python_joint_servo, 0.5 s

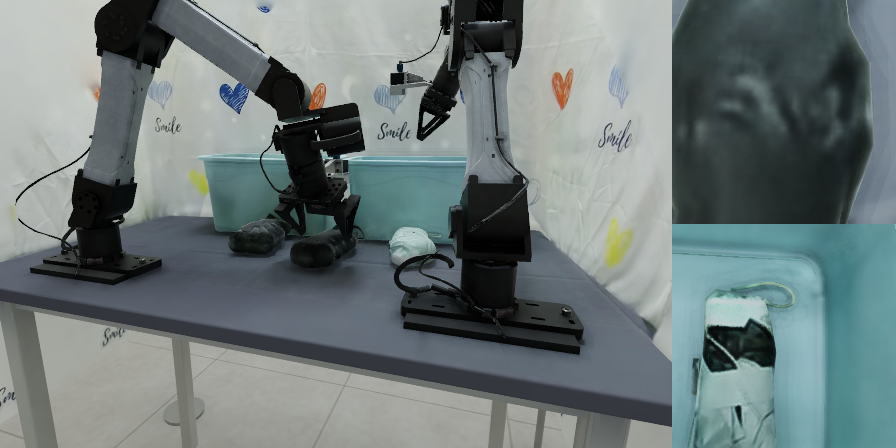R joints 8 120 133 -89 -24 -87, 418 -179 236, 14 44 -89, 97 9 20, 76. L joints -76 107 74 -46 -23 -64, 154 -42 57, 42 -7 -91, -18 -98 0, 93. Camera -478 -276 214, 93 31 -21, 32 -95 0
right.servo_j([0.141, 2.100, 2.318, -1.561, -0.424, -1.522])
right.gripper.move(0.076)
left.servo_j([-1.333, 1.876, 1.283, -0.795, -0.396, -1.121])
left.gripper.move(0.093)

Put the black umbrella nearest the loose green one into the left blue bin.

left.servo_j([-1.298, 1.944, 1.226, -0.664, -0.387, -1.092])
left.gripper.move(0.094)
